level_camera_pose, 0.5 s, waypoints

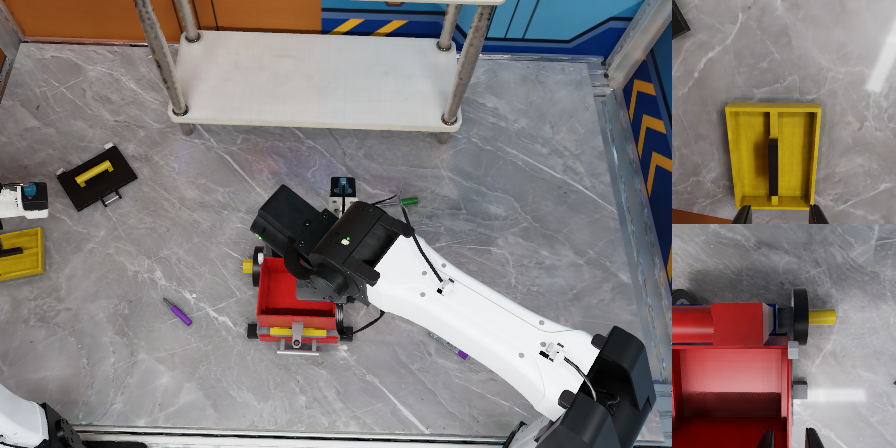R 20 727 274, 1 95 31, 100 0 -2, 18. L -482 795 359, 8 100 3, 23 1 -97, 30. Camera 890, 2 90 43, 100 -2 0
R505682318501595531600500498018 L379699340508600503523501403030

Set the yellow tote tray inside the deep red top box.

R505682318501595531600500498019 L373700341501600500523500403030
